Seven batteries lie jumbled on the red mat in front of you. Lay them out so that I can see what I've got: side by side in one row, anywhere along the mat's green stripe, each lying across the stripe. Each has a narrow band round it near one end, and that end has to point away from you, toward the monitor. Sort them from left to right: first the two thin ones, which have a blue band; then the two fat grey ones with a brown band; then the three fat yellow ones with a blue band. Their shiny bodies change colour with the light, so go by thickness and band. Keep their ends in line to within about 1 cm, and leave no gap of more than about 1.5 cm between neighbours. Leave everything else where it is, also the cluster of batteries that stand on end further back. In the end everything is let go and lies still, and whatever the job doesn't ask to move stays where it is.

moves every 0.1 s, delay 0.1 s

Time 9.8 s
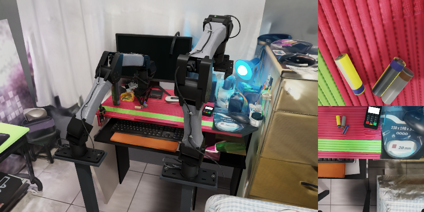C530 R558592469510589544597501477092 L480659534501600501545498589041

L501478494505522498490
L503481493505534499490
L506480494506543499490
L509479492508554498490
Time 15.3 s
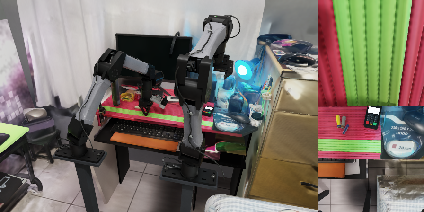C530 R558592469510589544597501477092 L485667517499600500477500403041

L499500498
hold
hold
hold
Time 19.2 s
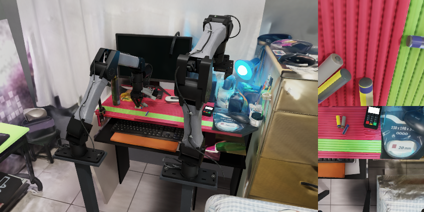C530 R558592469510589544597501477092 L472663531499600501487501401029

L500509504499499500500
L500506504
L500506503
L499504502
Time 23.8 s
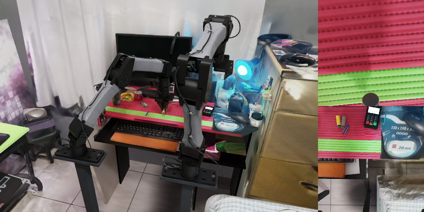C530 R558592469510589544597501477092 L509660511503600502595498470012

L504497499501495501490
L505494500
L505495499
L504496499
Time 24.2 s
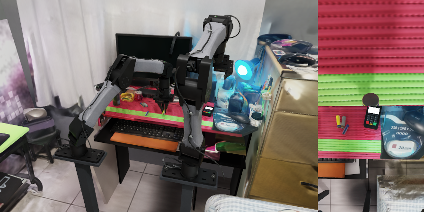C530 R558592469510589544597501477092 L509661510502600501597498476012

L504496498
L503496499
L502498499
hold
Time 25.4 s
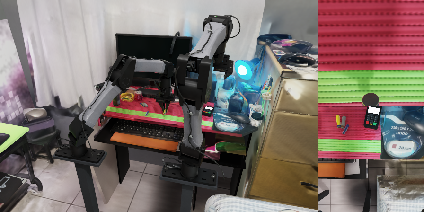C530 R558592469510589544597501477092 L510660510502600501597499477012

hold
L500504501
L500508500499501501490
L500513500
L501517500498501502490
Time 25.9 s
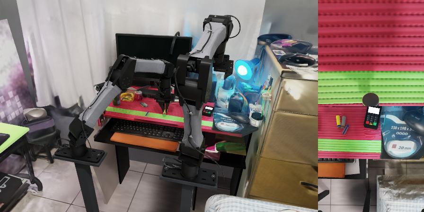C530 R558592469510589544597501477092 L510661510501600501597500477012

L501515501
L502512502
L502506502500501500490
L503504502
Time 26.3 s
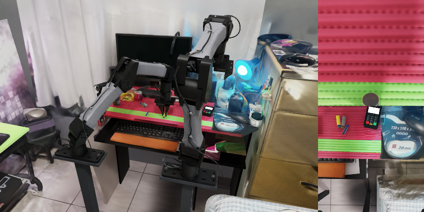C530 R558592469510589544597501477092 L509666509498600499597502477012

L503503502
L502502502
L502501502
L502501502
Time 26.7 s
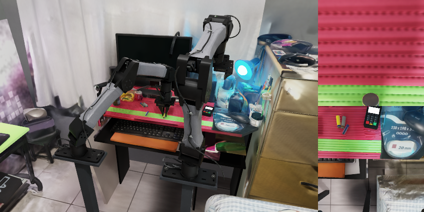C530 R558592469510589544597501477092 L509666509498600499597502477012

L502501502
L502501502
L502500502
L502500502
L502501501
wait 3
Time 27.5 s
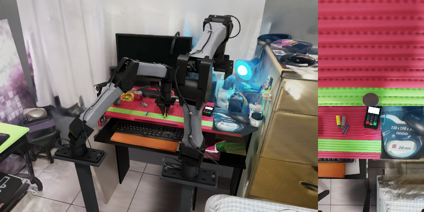C530 R558592469510589544597501477092 L510666510499600500597501477012

hold
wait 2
L499500499499500501514
L499501499499500501512
L499500499499500500510
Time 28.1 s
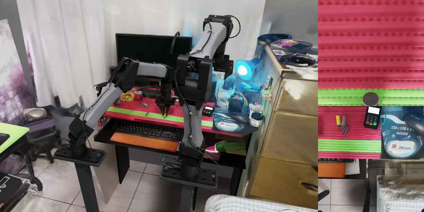C530 R558592469510589544597501477092 L510666510499600500597501476018

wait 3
L499484499501500498500
L500468499504500496500
L500460499505500494500
L500451500506500493500
L497451505507502492500
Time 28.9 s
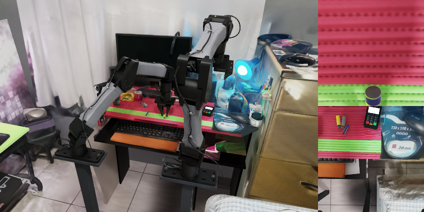C530 R558592469510589544597501477092 L510665510499600500597501476023

L493458509506505493500
L476470521506515496540
L462478534506524497540
L445481550507532498528
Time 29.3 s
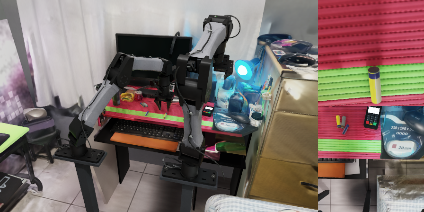C530 R558592469510589544597501477092 L507658511502600503594499467052

L439479560509539497509
L443477559511543496505
L448476554511545497500
L463476542511539497500
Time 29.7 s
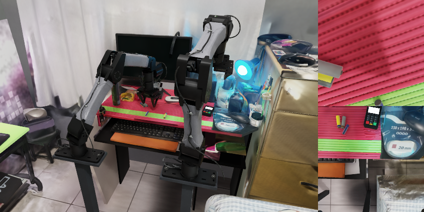C530 R558592469510589544597501477092 L485659528502600504580501440070

L475476533510533497500
L492476523509523496500
L501477516508514495500
L506480510506508495500
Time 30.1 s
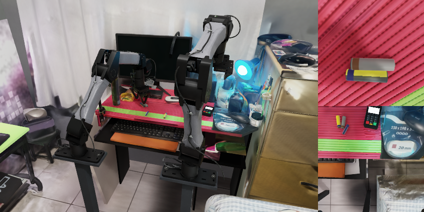C530 R558592469510589544597501477092 L475657536502600506559503419070

L506481509505504495500
L506481509505502495500
L505482508505501495500
L504486505504500495500
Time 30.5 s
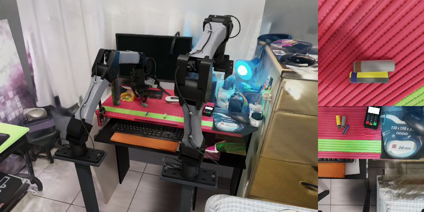C530 R558592469510589544597501477092 L476656537503600508555505416070

L503487504503499496500
L502488503503499496500
L500491502502499498500
L499496501
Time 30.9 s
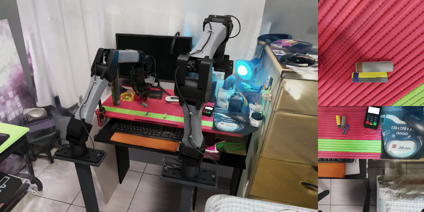C530 R558592469510589544597501477092 L477653538506599510554505416070

L499501499
L499504498
L499504498
L499504498
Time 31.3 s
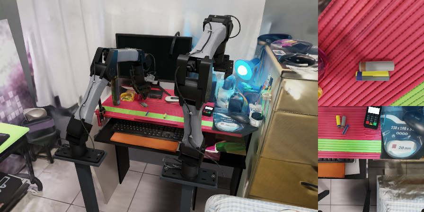C530 R558592469510589544597501477092 L477652539507599511555505416070

L499503499
L499503499
L500503499
L500503499
L500503499
L500503499
L499511500498500501493
L499519500497500502493
L499528500495500502495
L499537500493500503500
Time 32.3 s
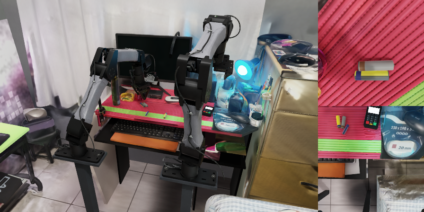C530 R558592469510589544597501477092 L476652538507599511555505416064

L499542500492500504500
L499541500493500504500
L501529503496500502500
L502519505498500501500
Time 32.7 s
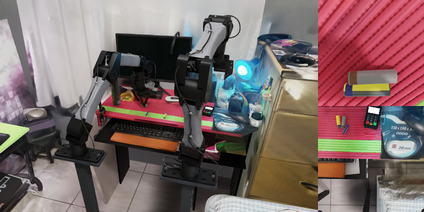C530 R558592469510589544597501477092 L476662537503600504554501416064

L502514505
L502515505
L501514504
L501514503
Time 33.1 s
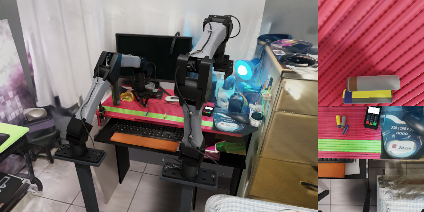C530 R558592469510589544597501477092 L476663538503600504554501416064

L501513503
L501512503
L501512503
L501512503
L500511502
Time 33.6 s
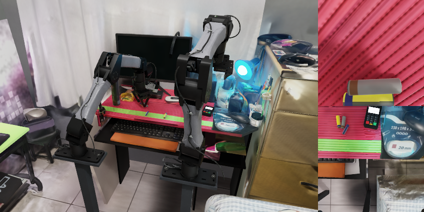C530 R558592469510589544597501477092 L476664538503600504554501416064

L500506501
hold
L500498502
hold
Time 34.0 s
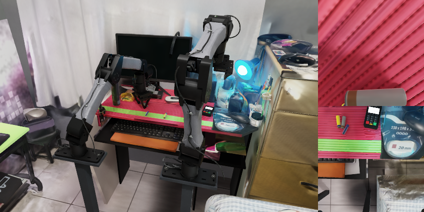C530 R558592469510589544597501477092 L476667538503600503554501416064

hold
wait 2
L500500499499500500493
L500501499499500500493
L499501499499500500486
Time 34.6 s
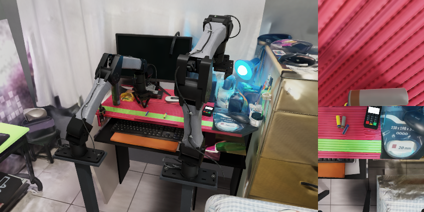C530 R558592469510589544597501477092 L476666539503600503555501416059

L499501497499500501486
L499501497499500501486
L499501497499500501486
L499501497499500501493
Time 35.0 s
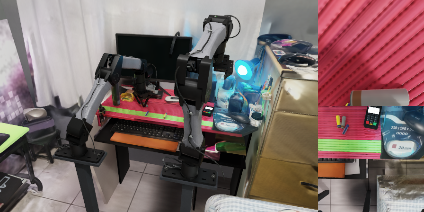C530 R558592469510589544597501477092 L476666539503600503555501416047

L499501497499500501493
L499485497502500499493
L499470498504500498490
L500461498506500497490
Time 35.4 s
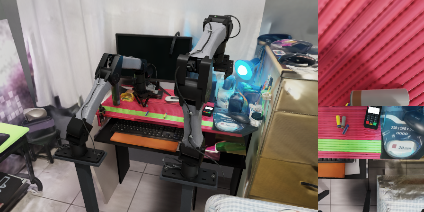C530 R558592469510589544597501477092 L476666539503600503555501416047

L500452498508500496490
L506451494508505496490
L513456490508510497490
L531467471506525499490
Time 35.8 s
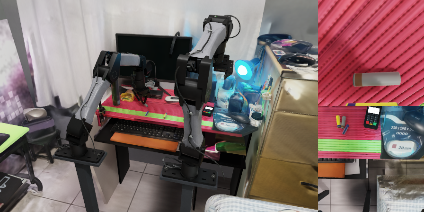C530 R558592469510589544597501477092 L476660539505600507554503416047

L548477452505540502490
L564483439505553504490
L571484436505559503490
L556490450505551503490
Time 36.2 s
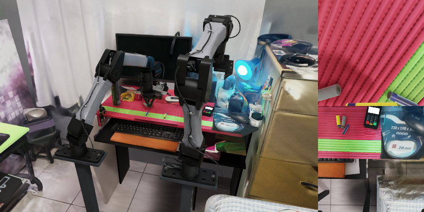C530 R558592469510589544597501477092 L490659524504600503520502402044

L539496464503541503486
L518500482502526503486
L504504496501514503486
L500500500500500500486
